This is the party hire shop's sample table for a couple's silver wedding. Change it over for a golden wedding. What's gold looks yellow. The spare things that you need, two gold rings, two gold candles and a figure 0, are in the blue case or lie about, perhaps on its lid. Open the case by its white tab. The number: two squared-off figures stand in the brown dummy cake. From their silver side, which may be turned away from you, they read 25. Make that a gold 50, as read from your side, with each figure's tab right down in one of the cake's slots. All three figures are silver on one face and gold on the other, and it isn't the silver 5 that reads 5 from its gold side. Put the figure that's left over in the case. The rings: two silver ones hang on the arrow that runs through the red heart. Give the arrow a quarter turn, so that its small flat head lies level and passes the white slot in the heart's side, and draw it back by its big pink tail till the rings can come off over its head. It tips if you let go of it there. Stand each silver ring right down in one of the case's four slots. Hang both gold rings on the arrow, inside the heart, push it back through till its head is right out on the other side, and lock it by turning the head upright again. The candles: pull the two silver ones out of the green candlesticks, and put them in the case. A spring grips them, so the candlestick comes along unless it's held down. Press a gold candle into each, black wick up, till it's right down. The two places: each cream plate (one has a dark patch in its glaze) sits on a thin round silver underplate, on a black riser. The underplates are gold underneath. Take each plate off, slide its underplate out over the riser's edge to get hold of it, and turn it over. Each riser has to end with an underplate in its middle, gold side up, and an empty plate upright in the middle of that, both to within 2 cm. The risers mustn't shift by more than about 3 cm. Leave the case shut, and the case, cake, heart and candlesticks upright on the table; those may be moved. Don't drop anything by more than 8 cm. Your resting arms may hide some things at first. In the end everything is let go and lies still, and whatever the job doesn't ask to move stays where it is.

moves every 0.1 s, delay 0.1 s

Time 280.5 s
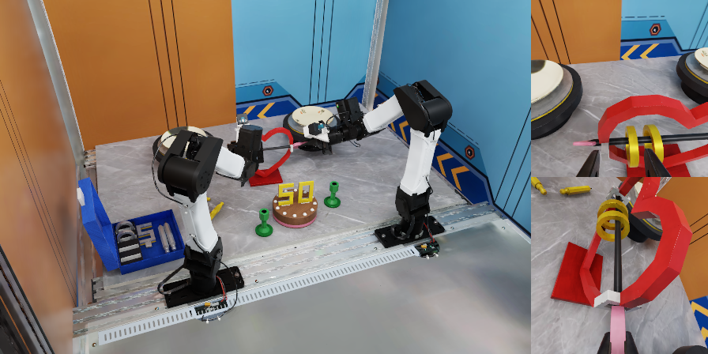C537 R526702556411544511484448584010 L481689541491531595599497510036

R510508487469499493492 L494505492
R509508487469498494492 L494504492
R509507488470499494492 L494504492
R509506489470499495492 L494504492
R508505490473499495492 L494504492
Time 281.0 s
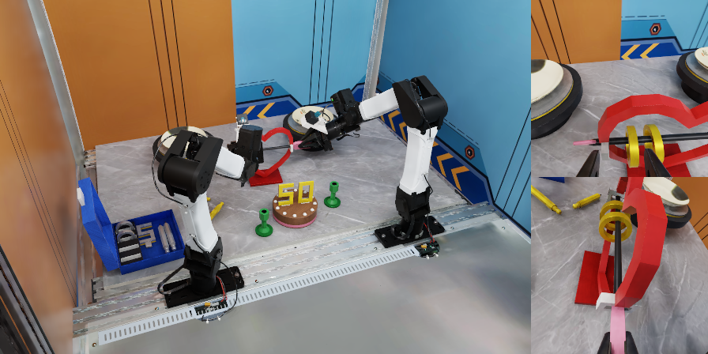C537 R526702555413550498483474595010 L481689541491531595599497510036

R507504492475499496492 L494504492
R507503495480500497492 L494504493
R507501497484501498492 L496503495
R506501498488501499492 L497502498
R506501498492501499492 L498501499
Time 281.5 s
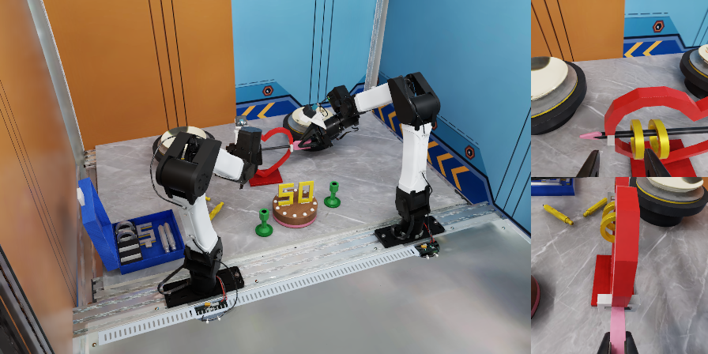C537 R526702555415551488482494598010 L480689539490532594599498511036

R506501498494500500492
R506501498495500500492
R506501498496500500492
R506501498496500500492
R506501498496500500492
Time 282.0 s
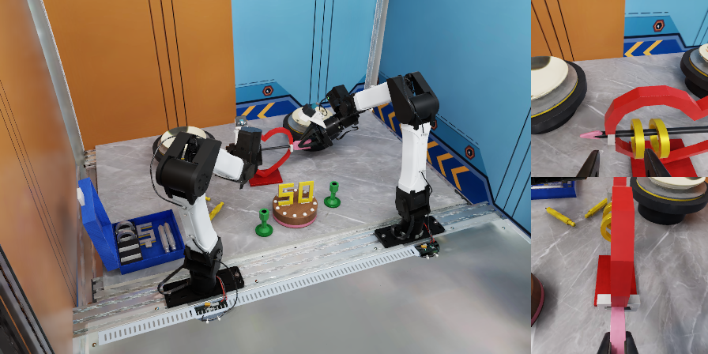C537 R526702555415552487482495598010 L479689539490532594599498511036

R506501499496500500492
R506501498496500500492
R506501498497500500492
R506501498497500501492
R506501498497500501492
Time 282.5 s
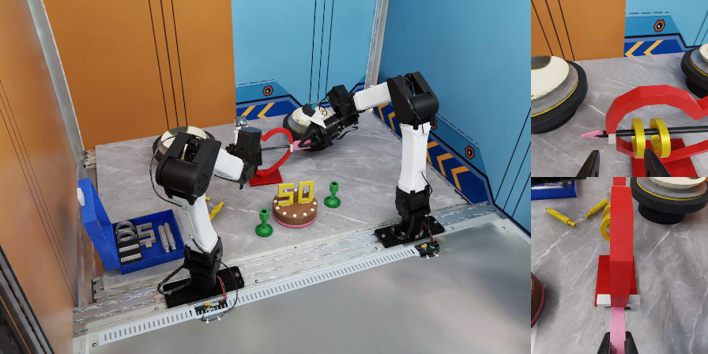C537 R526702555415552487482496598010 L479690539489532594599498512036

R506501498497500501492
R506501498497500501492
R506501498497500501492
R505501497
R504501497
R503501497
R502501497
R502500497
R502500497
R502500497
R502501497
R502501497
R502500497
R502500497
R501501497
R501500498499500500492 L487498489497494499500
R500500499 L473495479495487497500
